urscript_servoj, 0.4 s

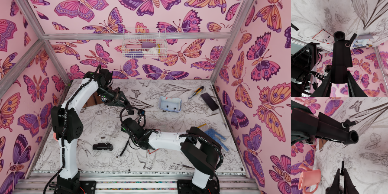R joints 58 100 56 8 25 69, 310 57 119, 74 41 -53, -8 -73 -68, 7. L joints -16 125 121 -80 48 -92, 388 64 190, -15 -74 -66, 97 -25 7, 30. Camera -116 -51 884, 62 0 -78, 0 -100 -1
servoj([1.0209, 1.7407, 0.9845, 0.1451, 0.4329, 1.2019]) # right
rq_move(236) # right
servoj([-0.2818, 2.1861, 2.1189, -1.4048, 0.8383, -1.6105]) # left
rq_move(171) # left

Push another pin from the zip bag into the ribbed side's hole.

servoj([1.0128, 1.7431, 1.0016, 0.2092, 0.4343, 1.1847]) # right
rq_move(255) # right
servoj([-0.2817, 2.1861, 2.1144, -1.4050, 0.8383, -1.6105]) # left
rq_move(255) # left
